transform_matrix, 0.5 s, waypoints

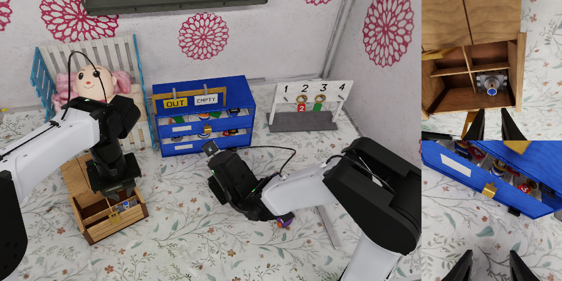R 361 -124 50, 80 2 -59, 28 -89 35, 45. L 309 130 102, -2 0 -100, 25 -97 -1, 21. Camera -119 2 745, 65 -12 -76, -18 -98 0
right matrix: 0.523 0.282 0.804 0.361 0.449 -0.893 0.021 -0.124 0.724 0.350 -0.594 0.050; gripper: 0.045
left matrix: 0.969 0.248 -0.019 0.309 0.248 -0.969 0.001 0.130 -0.018 -0.005 -1.000 0.102; gripper: 0.021

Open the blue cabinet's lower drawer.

right matrix: 0.330 0.015 0.944 0.399 0.025 -1.000 0.007 -0.093 0.944 0.021 -0.330 0.071; gripper: 0.046
left matrix: 0.967 0.256 -0.017 0.309 0.256 -0.967 -0.002 0.131 -0.017 -0.002 -1.000 0.102
